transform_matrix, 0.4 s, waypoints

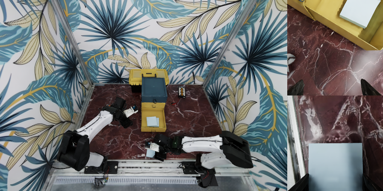R 91 -33 21, 7 43 -90, 99 -16 -1, 74. L 280 150 108, 27 -38 -88, -85 -52 -3, 82. Camera -131 63 877, 64 -2 -77, 0 -100 2
right matrix: 0.149 0.987 0.065 0.091 0.889 -0.163 0.429 -0.033 0.434 -0.006 -0.901 0.021; gripper: 0.074
left matrix: 0.450 -0.851 0.269 0.280 -0.762 -0.523 -0.382 0.150 0.466 -0.033 -0.884 0.108; gripper: 0.082

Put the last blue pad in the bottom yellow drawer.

right matrix: -0.025 1.000 0.000 0.149 0.896 0.023 0.443 -0.047 0.443 0.011 -0.896 0.112; gripper: 0.056
left matrix: 0.450 -0.852 0.268 0.280 -0.762 -0.523 -0.382 0.150 0.466 -0.033 -0.884 0.108
